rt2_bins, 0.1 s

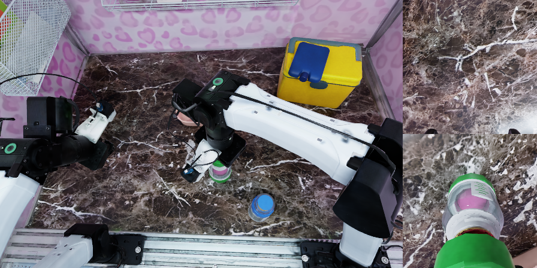R 226 -3 145, 1 0 -100, 64 77 0, 53. L 237 301 174, 48 1 -87, -41 -88 -23, 51. Camera -4 -8 699, 46 9 -88, 4 -100 -8

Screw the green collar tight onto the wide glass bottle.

0 128 128 126 128 128 128 224 128 128 128 128 128 128 112
